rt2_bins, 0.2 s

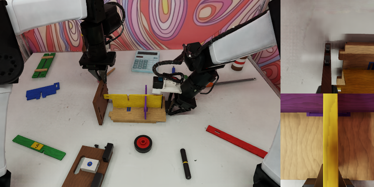R 312 -126 21, 3 50 -87, 100 -6 1, 40. L 362 105 113, 1 0 -100, -6 -100 0, 10. Camera -127 -34 495, 74 2 -68, 0 -100 -3

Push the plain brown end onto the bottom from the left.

0 128 128 128 128 128 128 255 128 128 128 128 128 128 255
